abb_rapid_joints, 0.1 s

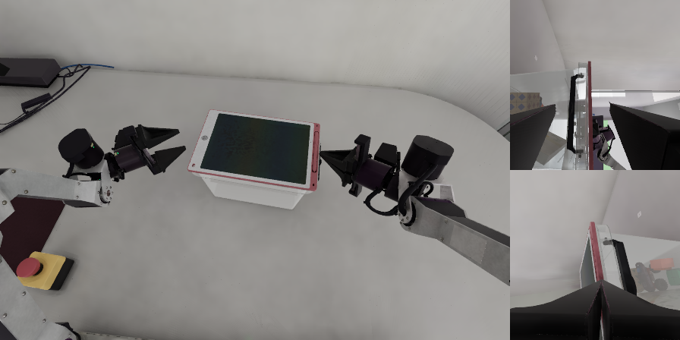R joints -1 100 50 24 -50 69, 427 -166 189, 59 75 -29, -17 -23 -96, 0. L joints 6 121 50 69 65 -89, 445 180 174, 52 -85 0, 0 0 100, 61. Camera 107 -37 635, 51 5 -86, 9 -100 0
T_ROB_R: MoveAbsJ [-1.4,99.7,49.6,24.3,-49.6,68.8], vmax, fine, tool0;
T_ROB_R: g_MoveTo 0.0;
T_ROB_L: MoveAbsJ [6.3,120.7,50.4,69.1,65.4,-89.0], vmax, fine, tool0;
T_ROB_L: g_MoveTo 61.0;

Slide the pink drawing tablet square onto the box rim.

T_ROB_R: MoveAbsJ [-4.1,98.7,46.9,27.2,-50.2,69.8], vmax, fine, tool0;
T_ROB_R: g_MoveTo 40.0;
T_ROB_L: g_MoveTo 59.8;
